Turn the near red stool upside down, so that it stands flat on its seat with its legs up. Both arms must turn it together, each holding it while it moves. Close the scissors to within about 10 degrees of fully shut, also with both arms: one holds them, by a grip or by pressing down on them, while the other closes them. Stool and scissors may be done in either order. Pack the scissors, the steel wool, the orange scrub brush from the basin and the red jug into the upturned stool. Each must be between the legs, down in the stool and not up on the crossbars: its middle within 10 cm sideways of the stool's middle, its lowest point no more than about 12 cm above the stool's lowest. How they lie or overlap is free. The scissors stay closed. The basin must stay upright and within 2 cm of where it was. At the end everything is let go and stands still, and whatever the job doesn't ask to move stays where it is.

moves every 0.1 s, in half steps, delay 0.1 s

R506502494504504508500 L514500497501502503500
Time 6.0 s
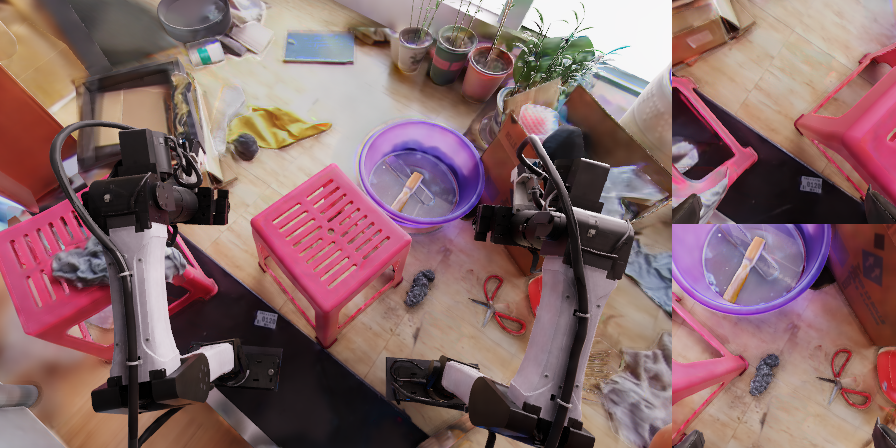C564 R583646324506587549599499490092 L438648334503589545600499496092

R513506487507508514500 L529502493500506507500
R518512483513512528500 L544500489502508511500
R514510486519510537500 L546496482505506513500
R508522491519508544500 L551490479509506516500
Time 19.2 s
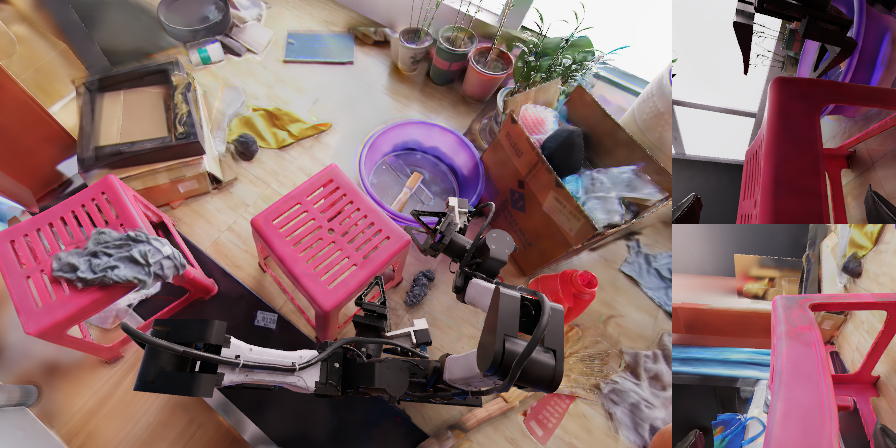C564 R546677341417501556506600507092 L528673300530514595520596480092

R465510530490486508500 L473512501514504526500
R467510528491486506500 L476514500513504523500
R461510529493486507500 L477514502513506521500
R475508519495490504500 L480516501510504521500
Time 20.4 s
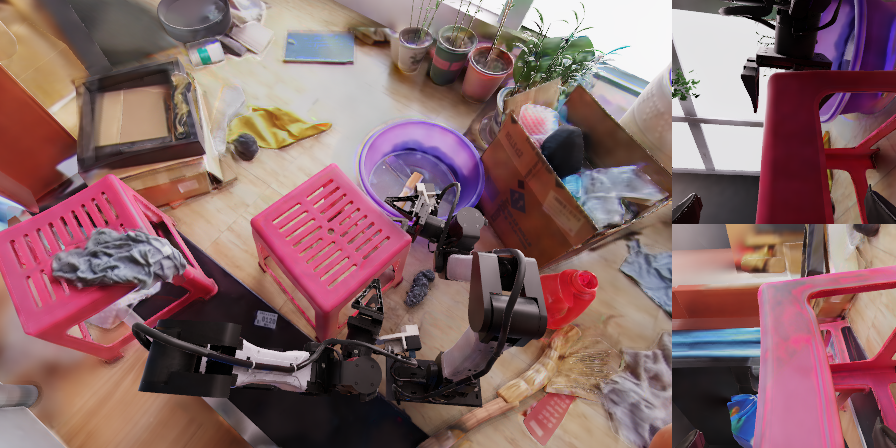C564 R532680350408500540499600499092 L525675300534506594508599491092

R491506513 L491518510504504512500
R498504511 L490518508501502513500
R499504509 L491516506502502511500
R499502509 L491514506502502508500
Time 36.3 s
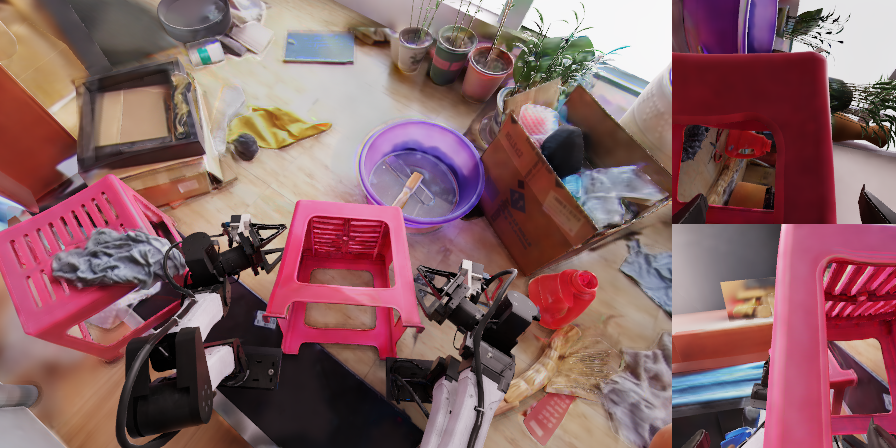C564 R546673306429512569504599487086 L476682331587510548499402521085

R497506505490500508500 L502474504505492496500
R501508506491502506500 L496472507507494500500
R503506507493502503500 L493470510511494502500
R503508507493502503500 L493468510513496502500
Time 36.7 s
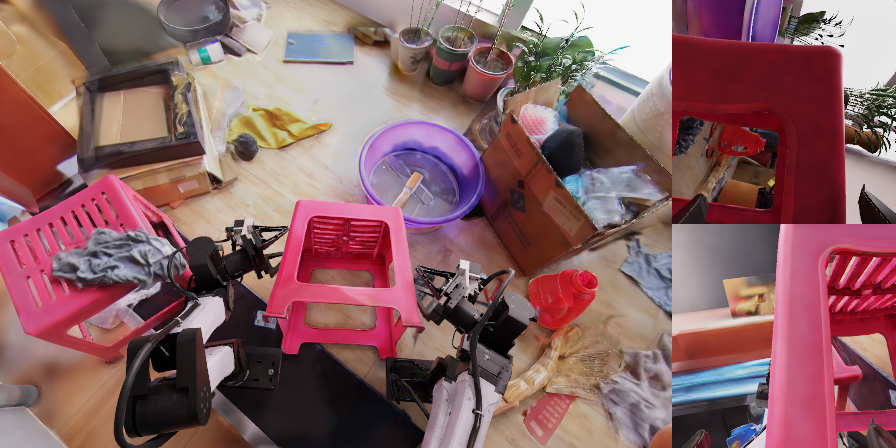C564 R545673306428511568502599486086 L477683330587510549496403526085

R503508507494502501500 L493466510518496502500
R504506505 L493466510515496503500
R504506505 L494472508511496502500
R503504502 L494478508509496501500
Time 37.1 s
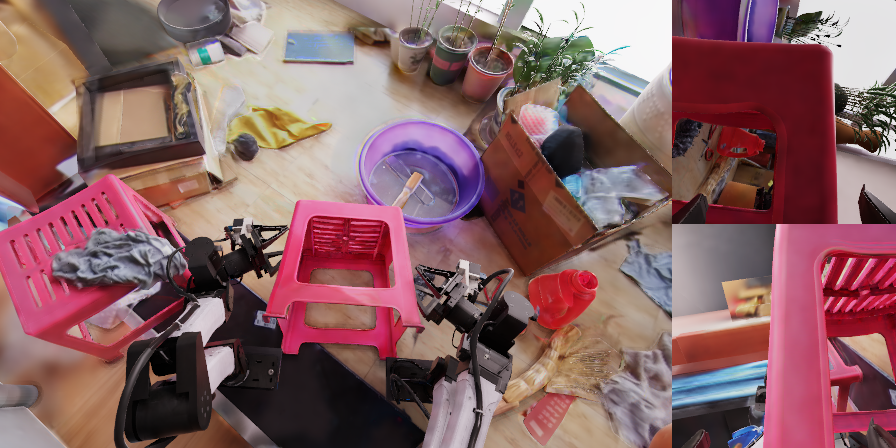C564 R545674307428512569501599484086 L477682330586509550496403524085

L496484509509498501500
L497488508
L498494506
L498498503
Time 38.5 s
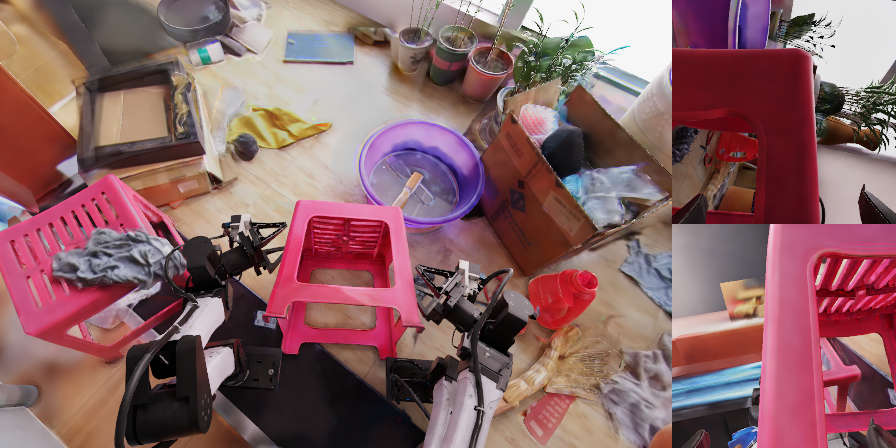C564 R545674307428512568502599484086 L476679331586507551497402520085

R482504509497498505500 L529498503
R482520512486502510500 L522502507500492500500
R483520518488504507500 L519502511500492500500
R482520519488504507500 L520506509
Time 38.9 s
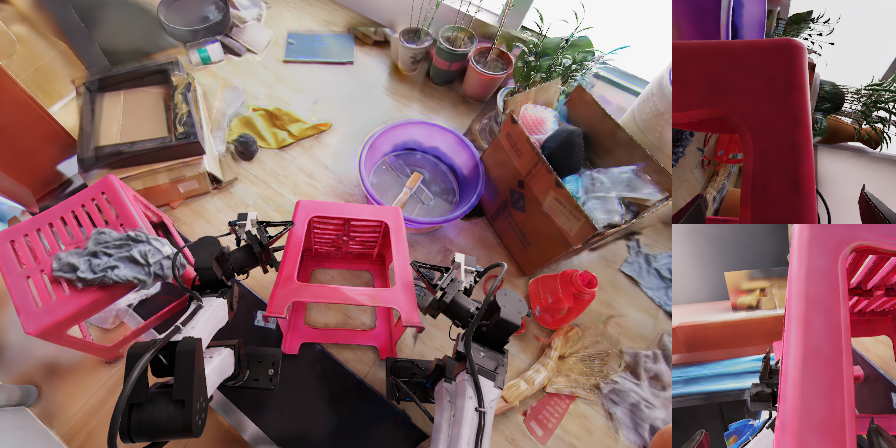C564 R542672309426510566504599489086 L480678332586507551497402518085

R490522518487508505500 L513512509494496501500
R495524518487508505500 L510508509
R493520517491508503500 L512506508
R492522516491506503500 L514504507
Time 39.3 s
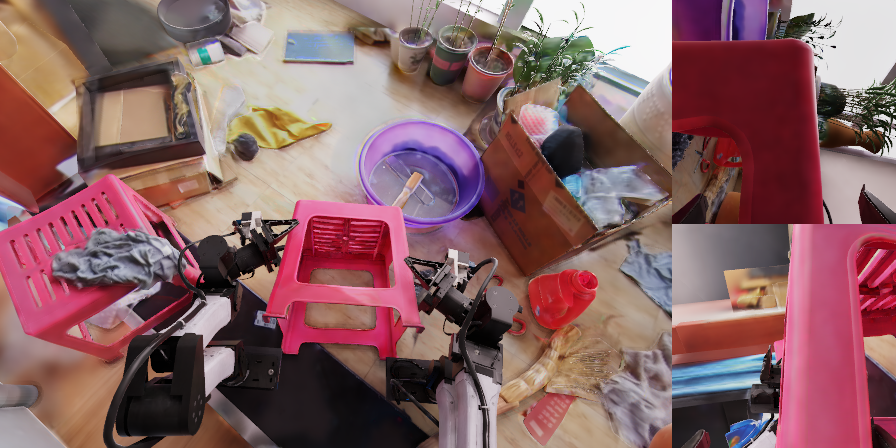C564 R539672311425510565503599488086 L483679333585507552497402519085

R492520516492506504500 L513502509
R492520516493506503500 L512502508
R495520511491506503500 L508500506
R498520506492506502500 L506502502
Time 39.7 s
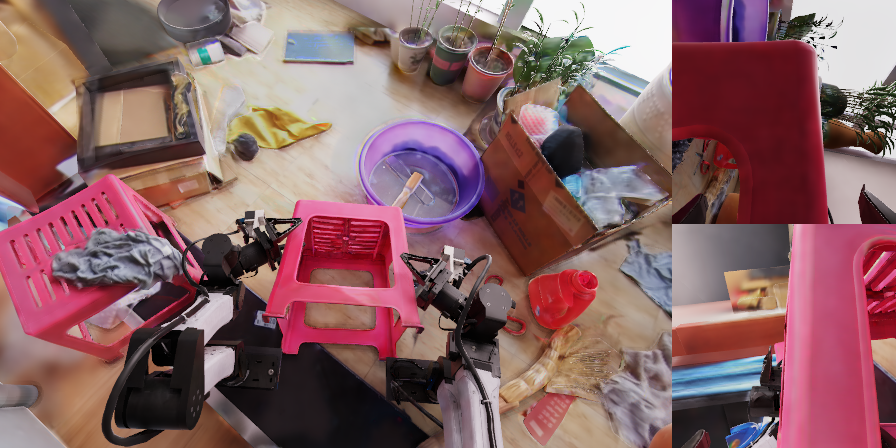C564 R537672313425510566502599488086 L484679334585508552497402519085

R501516503493504503460 L506500502500498500460
R501516503493502503460 L504502501500498500460
R499516502494502501460 L504502501500498500460
R499506502499502502460 L503504499500500500460
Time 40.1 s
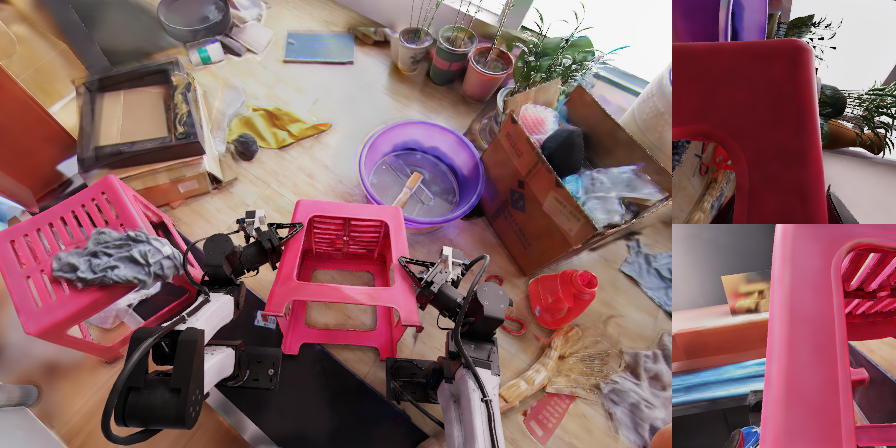C564 R537674313426511566501599485043 L485679335585507553497402518041

R500498500502502501463 L502510497497500501465
R498498499502500501463 L503508495499500502466
R498498499502500501463 L503508495499500502466
L502508497
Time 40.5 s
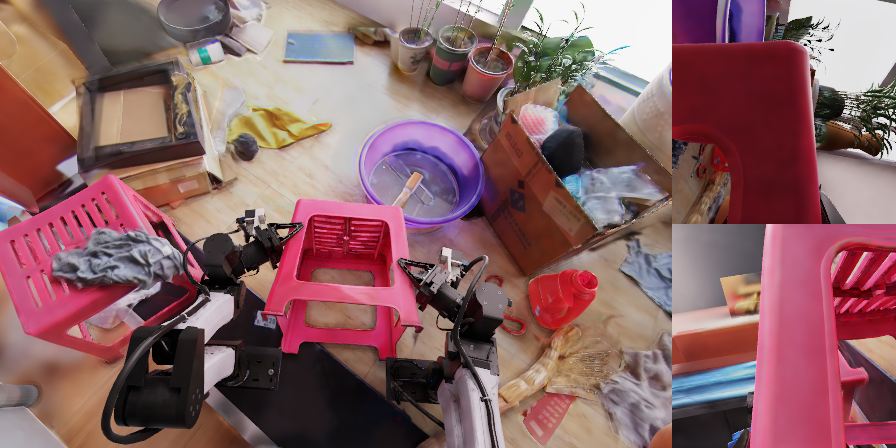C564 R537675313426511566501599484038 L485678335584507553496402518036

L502508497
R498496499 L502508497
R498496499 L502508497
R498496499 L502508497
R498496499 L502508497
R498496499 L502508497
R498496499 L502506497
R498496499 L502508497
R497496501 L502508497
R497496501 L502508497
R498496499 L502508497
R498496499 L502508497
R497496501 L502508497
R497496501 L502508497
R498496499 L502506497
R498496499 L502508497
R498476521496500499490 L502490518493500500490
R498458539488502499490 L499474540487500498490
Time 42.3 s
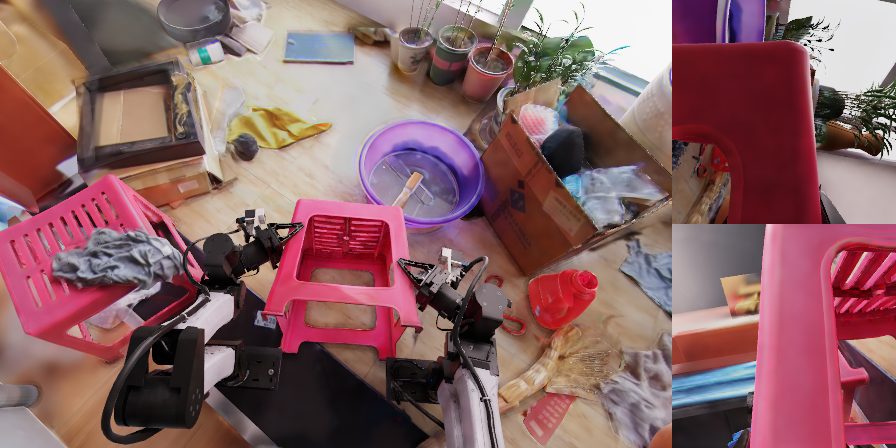C564 R537675313426511567500599484038 L485678335584507553496402518036

R499432562482502498490 L499456562482502498490
R499412574483502496490 L500442572482502495490
R499406577486502495490 L500432575483500496490
R498396578491502496490 L497422575486500495490
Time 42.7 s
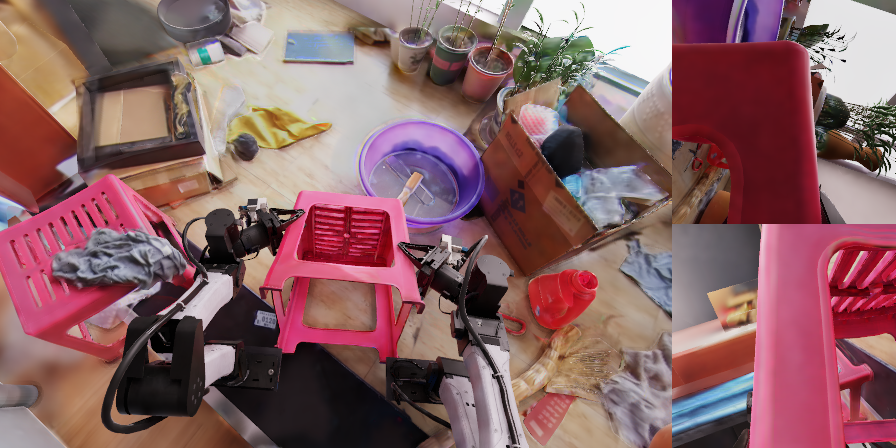C564 R537671322427523564500594466038 L485677344585516550498406534036

R497400565498502496490 L499424562492500494490
R498418564492504497490 L499442559484500494490
R497428568481504499490 L497458561475502498490
R497440568476504500490 L497468558469500499490
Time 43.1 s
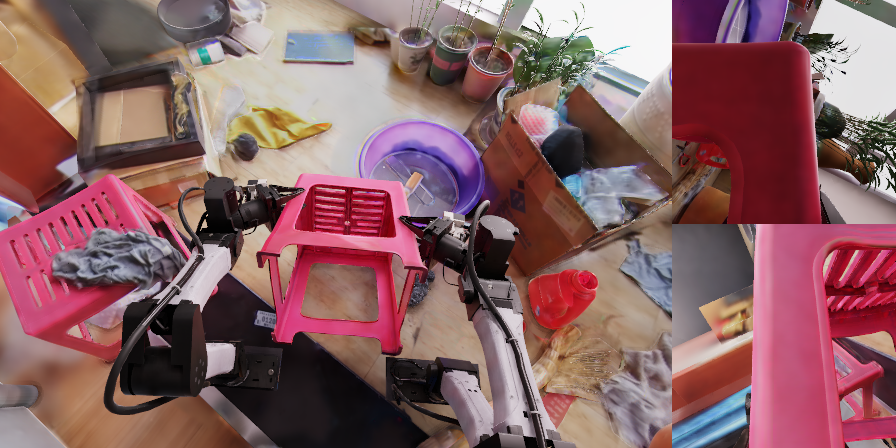C564 R537662332428532561500588453038 L485671354586522547498411546036

R498446564476504500490 L496472553469500499490
R499462548473504504490 L497486537467500502490
R499476540471502507490 L497496527466500504490
R503492528468502508490 L498510513464500507490
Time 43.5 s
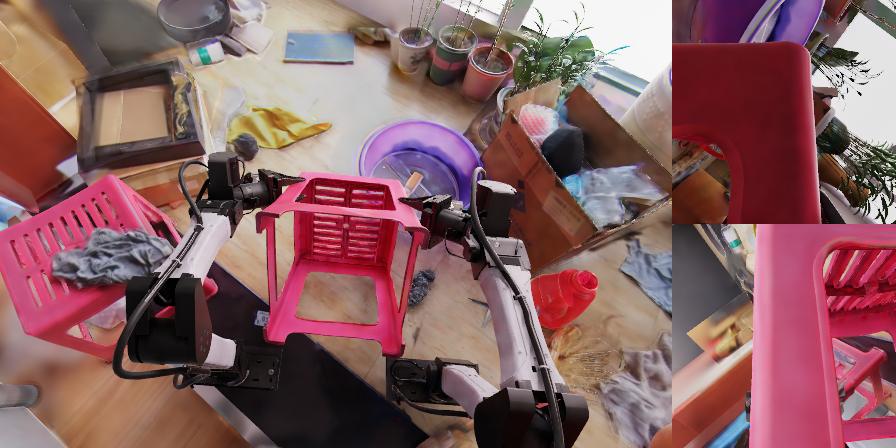C564 R537659340428543554497577436038 L485672360586533540500423563036

R506502523467504509490 L500518507463500509490
R509510516466504511490 L503522499462500510490
R512514511466504511490 L506524494462500510490
R517524507465504513490 L509532490461500512490
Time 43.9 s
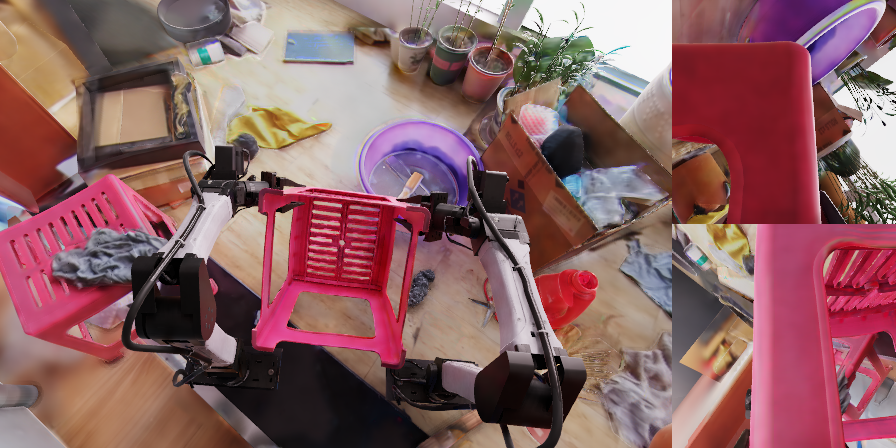C564 R537665341425552541491554416038 L485680358584548526506445583036

R519532503465506513490 L511540488461500512490
R519542501465506513490 L511550488461500512490
R520548499464506510490 L512556486461502512490
R519554501467506509490 L512560489463502511490
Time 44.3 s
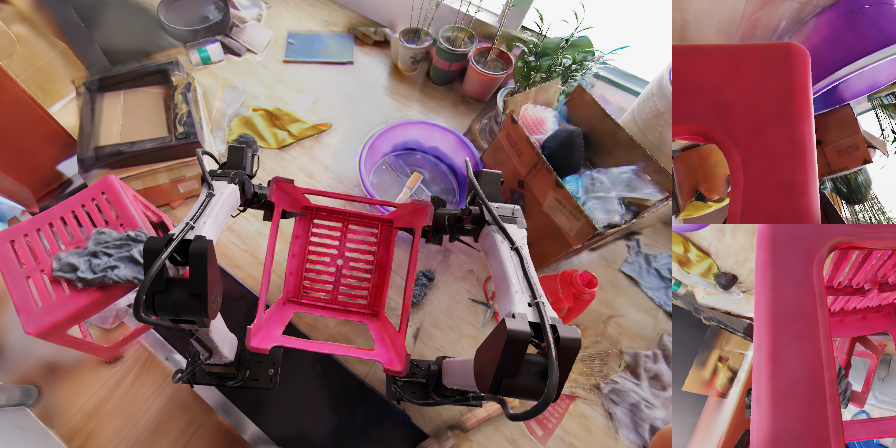C564 R539674340423556530486532406038 L486689354581558511511467594036

R521556502469506510490 L514562493466502511490
R521560502470508509490 L517564497467502509490
R521564502470508509490 L518570495467504509490
R521566505471508507490 L519572501468504508490
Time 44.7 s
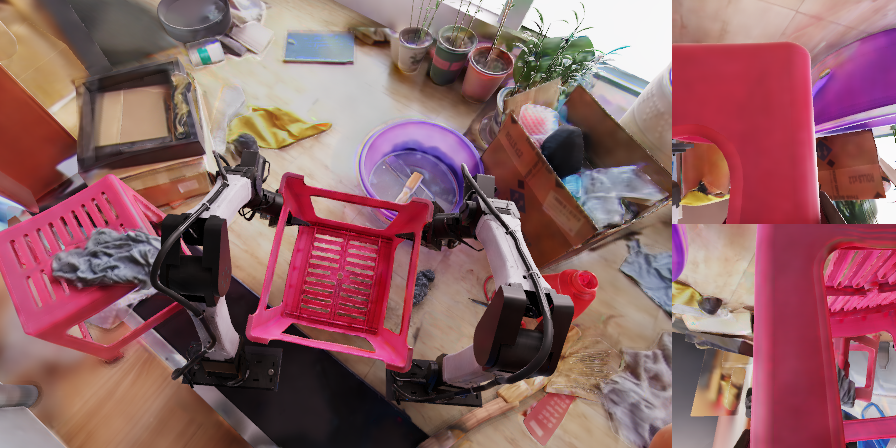C564 R541685340422558522483514402038 L488700353579561498515485598036

R522566507474508507490 L520574506471504507490
R522562515478508504490 L520572513475504505490
R521556519483508503490 L520566521481504504490
R514534514489506502490 L513542516486502503490
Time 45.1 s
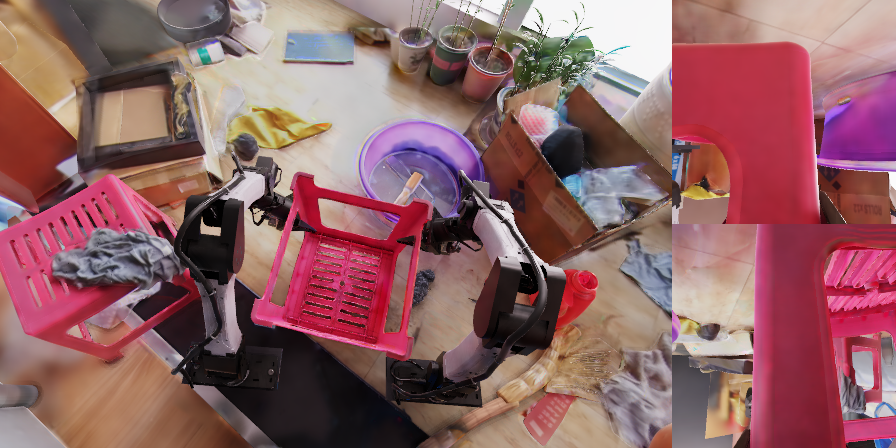C564 R544696341422560517479500402038 L492713354578561486519499598036

R513524516493506500490 L512532518491502503490
R513516521496506499490 L512524522492502502490
R513518523496506499490 L512528525492500502490
R513518521494504501490 L510526517492500502490
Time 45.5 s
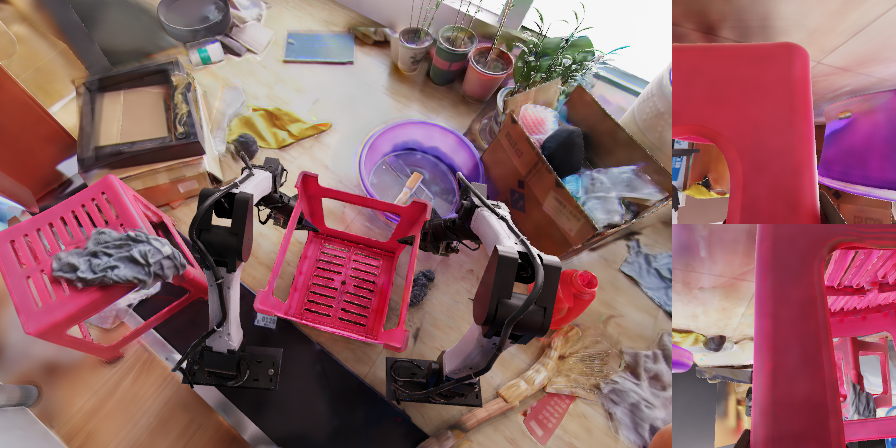C564 R546701343422561517477497403038 L493719357578560482521502598036

R512512518 L509518516493498503490
R511506519497502501490 L508512517494498501490
R511504519 L509512518
R512502522501504498490 L510512521
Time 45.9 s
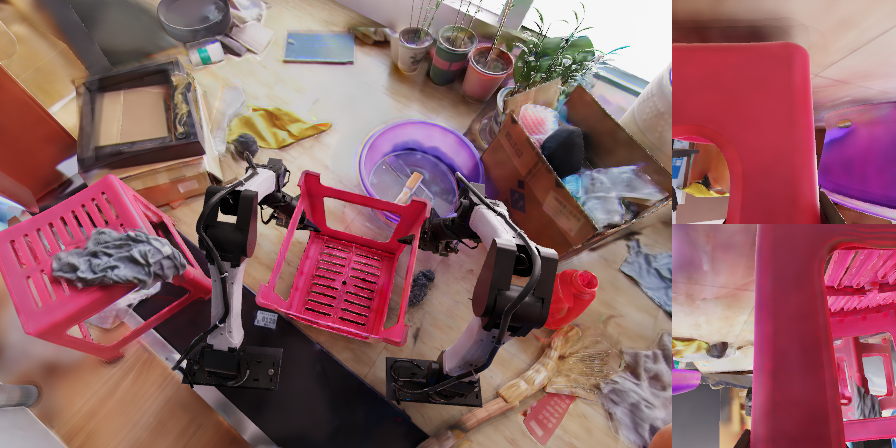C564 R547705345423561516475494403038 L495723359577560479522505597036

R513500523 L510512521497500501490
R512502525 L510514524
R510500524 L510512521
R510498521 L508510517
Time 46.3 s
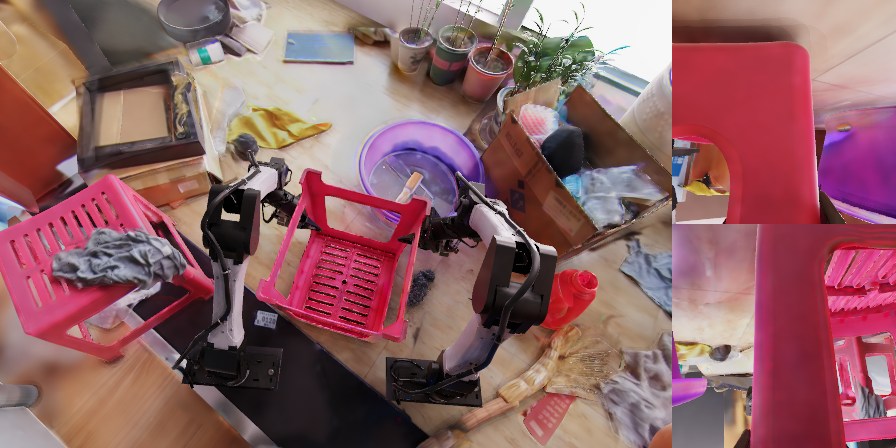C564 R547706346423562516474492404038 L495724360577559477523507597036

R509498518 L505510513
R509498518 L505510513
R510498517 L505510513
R510498517 L507510512
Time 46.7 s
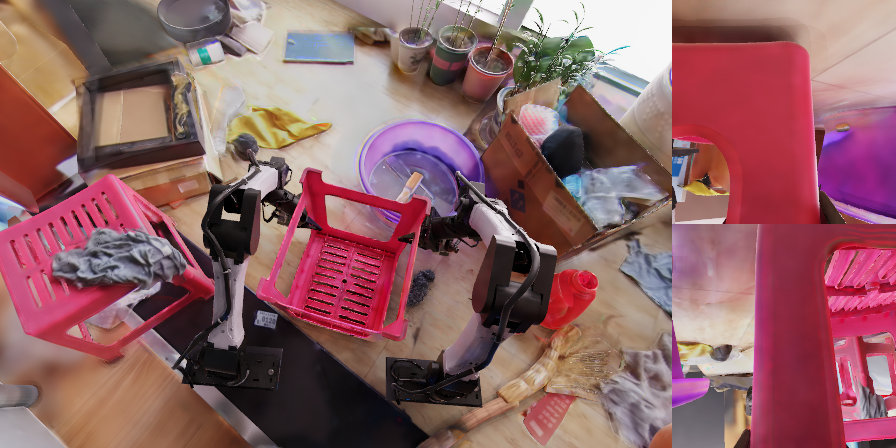C564 R547706347423562516474492404038 L495724361577559477523507597036

R508498513 L506510509
R506498509 L504510505
R506498506 L503510502
R504498505 L503510499
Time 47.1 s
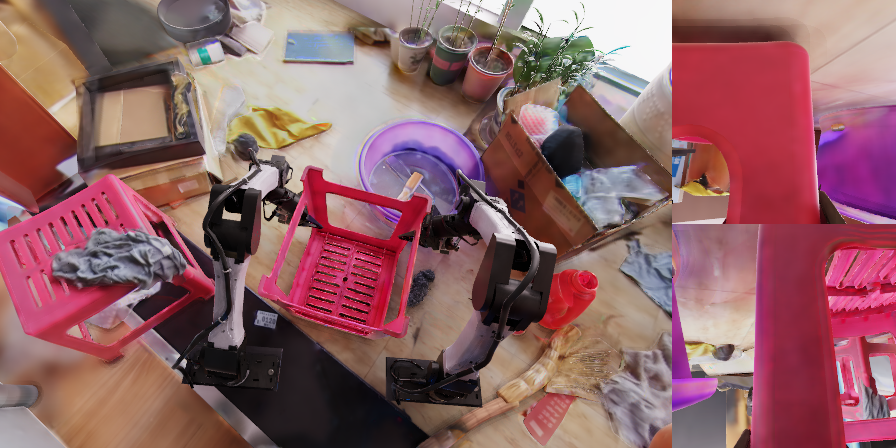C564 R548706348423562517473493404037 L496724362577559478522506597036

R502498504 L501510498
R503498502 L499508497
L499508497
L499510497
L499510497
L498508496
L498510496
R500498500501498498523 L498510496499500502525
R499498502501498498523 L498508496499500502525
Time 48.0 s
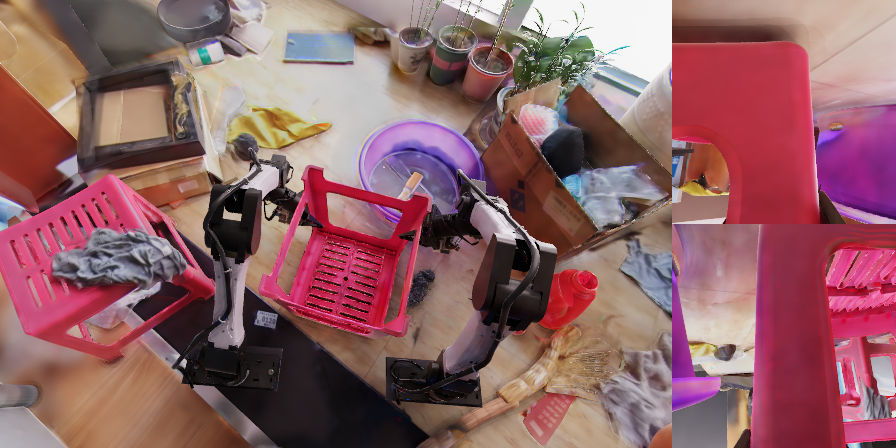C564 R548706348423562517473493404038 L496724363578559479522506597036

R500498500501500498519 L499508494497500501520
R492502487493504507500 L497494491494500498500
R490502486490504508500 L496486495
R491502484490504508500 L497486498
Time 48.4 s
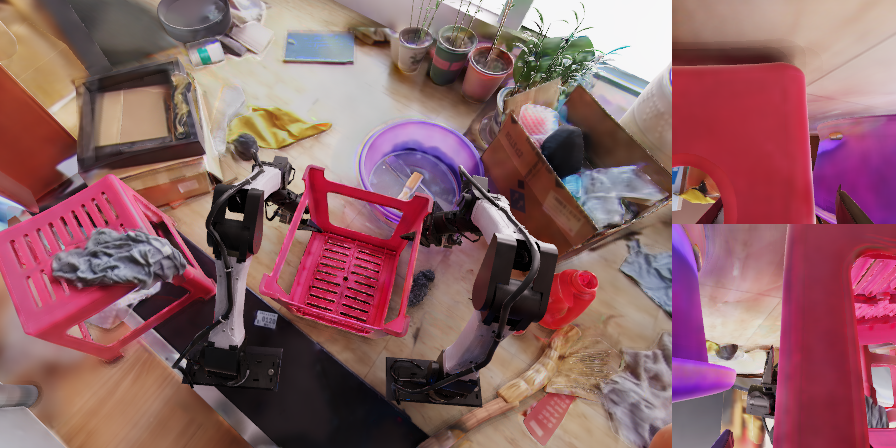C564 R550705350426564519475500403058 L496727363576561478523506597058

R512490479489504505500 L476478503
R534478475492504502500 L456468509
R554480474497502491500 L438474514507498497500
R570486482505502479500 L423484518513498499500
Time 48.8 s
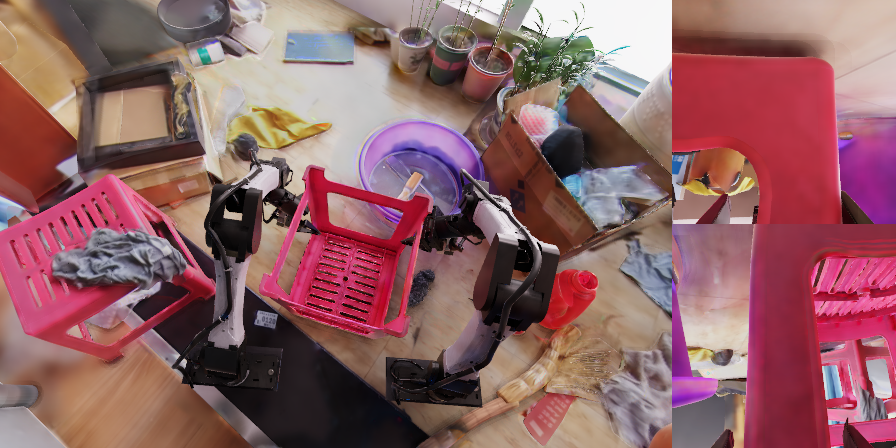C564 R551705346424564515473490404058 L494725361576560475523511597058

R574496480508500467500 L419496506511500502500
R576506474504500459500 L418502496511502505500
R576516462497500457500 L420508487511504505500
R575528449490500457500 L418510479508504506500
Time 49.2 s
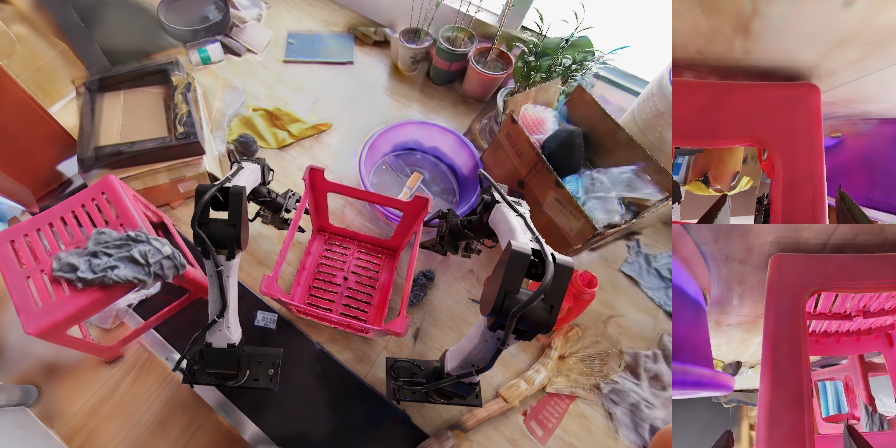C564 R561704343433572518471496405058 L482725361576561478521509597058

R574534444487500455500 L419510470506504506500
R574534441487500455500 L420508468506504506500
R575530439487500455500 L423504465507506504500
R577528439487500455500 L424500463508506506500
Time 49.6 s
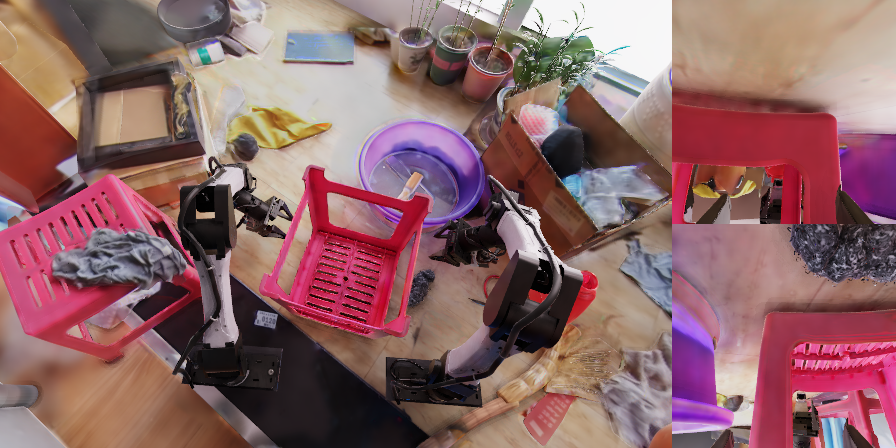C564 R569708337446583515469496405058 L472728358575562477521511597058

R577526439484500456505 L424496459511508505500
R579524440485500454505 L425492457511510505500
R579522440484500453506 L426482455514510505493
R580522438484500453500 L428476456518512505493
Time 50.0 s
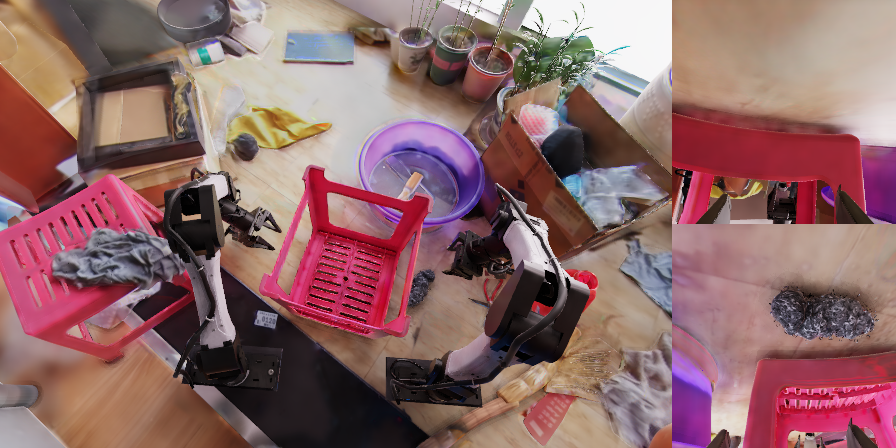C564 R578711328461592509467496406063 L462731350575562475522513597058

R584522441484500453505 L430470453520514506487
R585522442481498453500 L431468451520516506490
R587522443481498453505 L435462446523520508486
R587522443482496452500 L437460443526522508490
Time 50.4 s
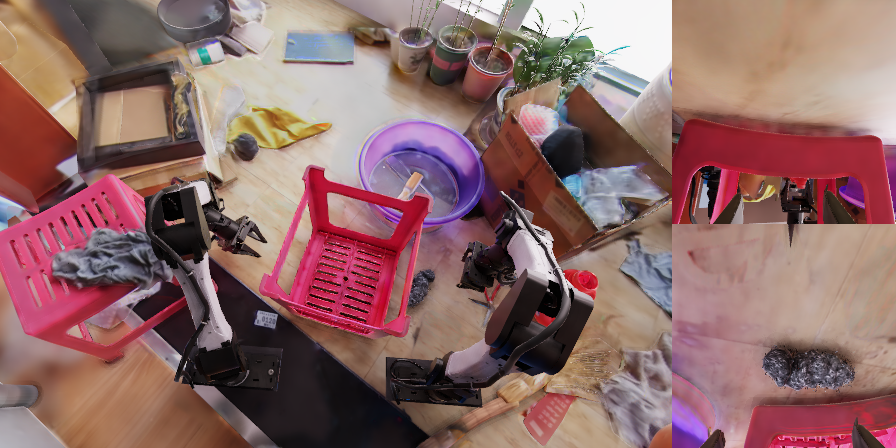C564 R589715320482598502465496406069 L451730342573563475526508596041

R586518437480496451505 L443448442534528511486
R584516436480496451500 L445440441539534514490
R586514437480496451500 L456436451544536517486
R587514436480498451500 L464436461544538520490
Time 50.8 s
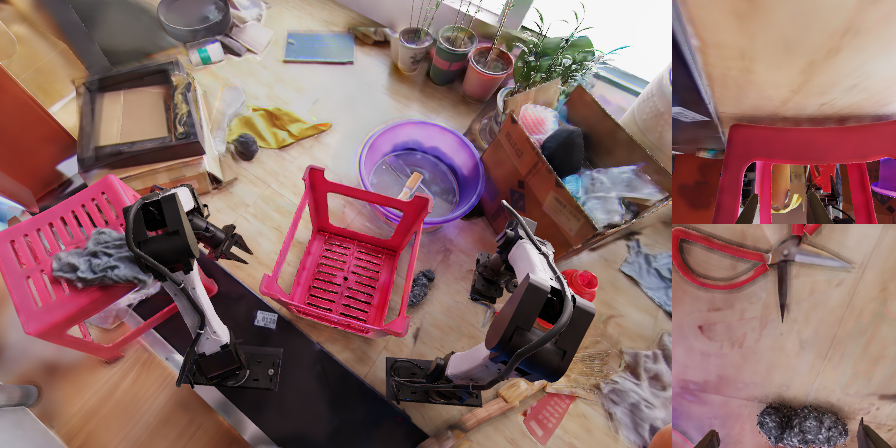C564 R599719313502600497465497406074 L444724333568569475537497593023

R587514436481498453500 L476438472544536520488
R585514434481496453500 L480442479545536523492
R582514435480496455500 L486444486545534523490
R578514434479496457500 L491444489544532525494
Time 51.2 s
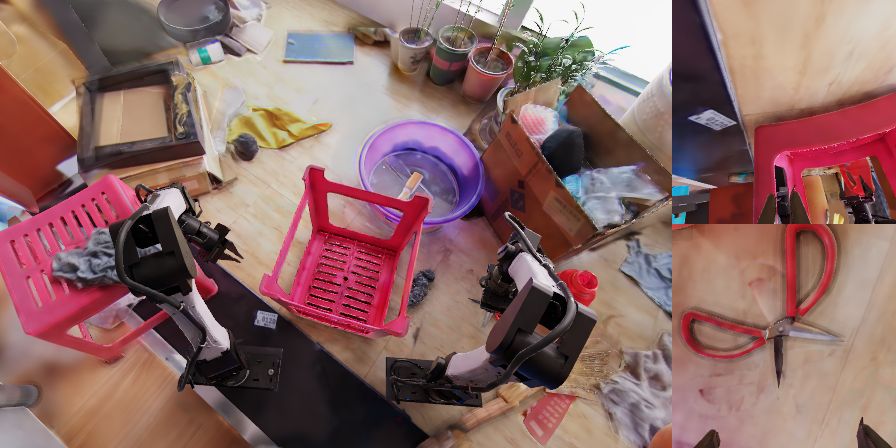C564 R610723306522597493465501406074 L441715329558579481552482583003

R557506447482498469500 L494460491531524518500
R551506450482498473500 L497462491528522516500
R550508454485498473500 L497468491525520517500
R548510453483498474500 L498464492528520516500
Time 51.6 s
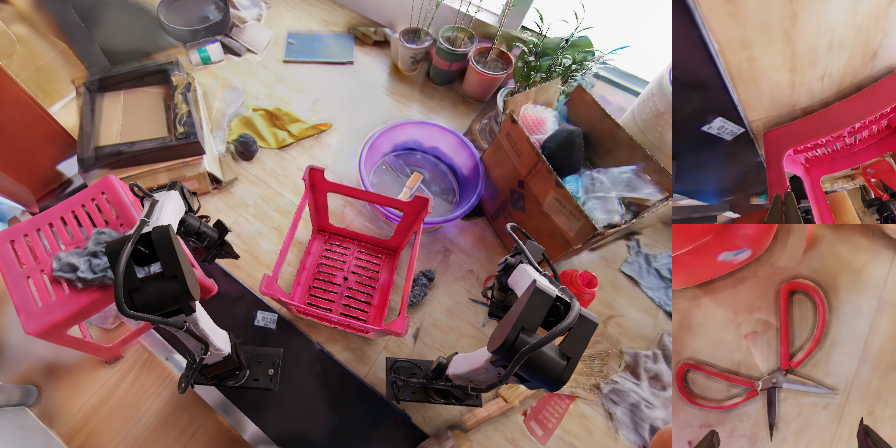C564 R618726301536593490466503406074 L441708329550586488563474573000

R535508456482500483500 L496470495523516513500
R528510461485500487500 L496474495518514512500
R525516466485500490500 L497480493517512511500
R521520466484500492500 L499478494517512511500
